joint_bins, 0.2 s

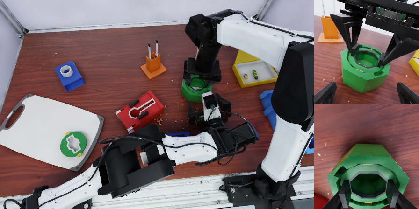R joints 19 116 93 -68 0 32, 360 -175 64, -3 -1 -100, -22 -98 1, 68. L joints -76 148 106 -7 -76 -62, 288 -184 52, 98 7 -18, 11 -97 24, 94. Camera 10 11 617, 44 -5 -90, -9 -100 0

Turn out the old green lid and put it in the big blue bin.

128 128 125 131 128 128 155 128 128 128 128 128 128 255
